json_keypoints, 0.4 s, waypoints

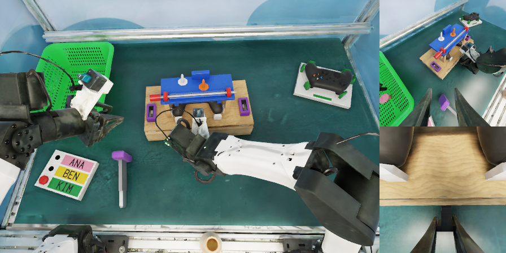R 297 12 32, 57 5 -82, 6 -100 -1, 26. L 282 214 239, 55 -53 -64, -70 -72 0, 39. Camera 2 6 708, 47 5 -88, 2 -100 -5
{"right": {"points": [229.3, 6.0, 130.6, 295.8, 34.6, 32.2, 298.8, -11.4, 31.6]}, "left": {"points": [215.4, 278.0, 316.3, 261.0, 192.8, 239.3, 302.1, 235.2, 239.4]}}

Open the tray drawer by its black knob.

{"right": {"points": [190.9, 2.3, 134.4, 250.6, 27.6, 31.3, 253.2, -13.4, 31.0]}, "left": {"points": [215.3, 278.0, 316.3, 260.7, 192.4, 239.3, 302.5, 235.6, 239.4]}}
